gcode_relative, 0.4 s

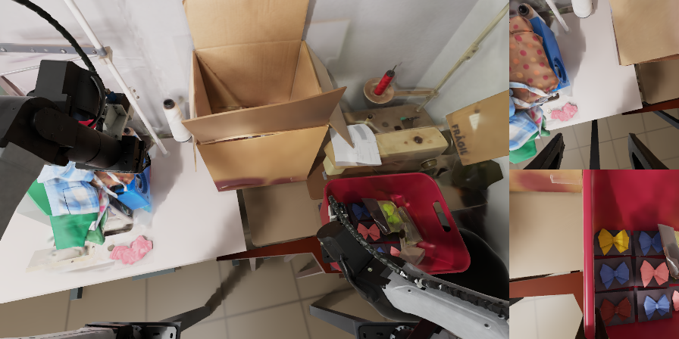R 247 -192 176, 55 -7 -83, 8 -99 14, 4. L 354 291 414, 33 -1 -95, -5 -100 -1, 62. Camera 112 30 850, 45 0 -89, 0 -100 0

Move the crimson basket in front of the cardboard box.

T1 G91 G1 X0.2 Y-0.6 Z1.2 A-0.2 B0.2 C-0.6 S0.0
T2 G91 G1 X0.0 Y0.0 Z0.0 A0.0 B0.0 C0.0 S62.3
